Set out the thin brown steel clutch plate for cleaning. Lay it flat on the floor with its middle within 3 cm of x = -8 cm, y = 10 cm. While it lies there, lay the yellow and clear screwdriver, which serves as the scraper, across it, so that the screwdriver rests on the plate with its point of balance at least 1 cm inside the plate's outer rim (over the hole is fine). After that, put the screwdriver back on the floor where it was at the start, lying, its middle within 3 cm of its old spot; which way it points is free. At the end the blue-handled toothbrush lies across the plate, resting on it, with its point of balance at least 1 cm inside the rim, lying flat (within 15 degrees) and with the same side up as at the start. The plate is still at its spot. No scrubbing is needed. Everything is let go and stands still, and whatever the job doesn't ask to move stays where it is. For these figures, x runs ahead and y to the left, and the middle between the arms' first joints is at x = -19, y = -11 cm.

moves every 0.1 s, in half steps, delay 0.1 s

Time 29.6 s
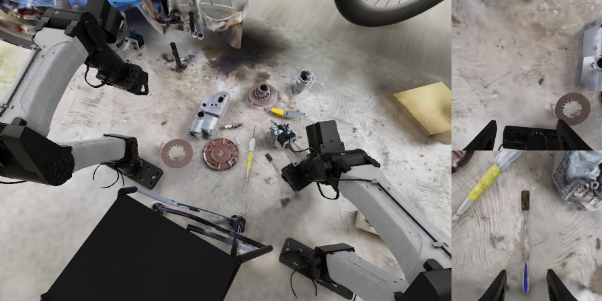C565 R546662308481595526584501555045 L434633360510596524593500464066

R496504496 L509490513511504495500
R495504494 L509490513509504496500
R495504494 L509490513509504496500
R496504496 L509490513509504496500
R497504495 L509490513509504496500
R498526501499502498500 L509490513509504496500
R499548507499504494500 L509490513509504496500
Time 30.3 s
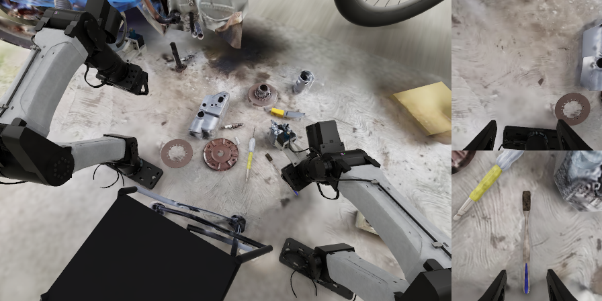C565 R546662308481595526583502555045 L434633360510596525593500463066

R496564511499504494500 L509490513509504496500
R494562519499504494500 L509490513509504496500
R496542520504504496500 L507490514509502496500
R498528519505504497500 L506492513509502496500
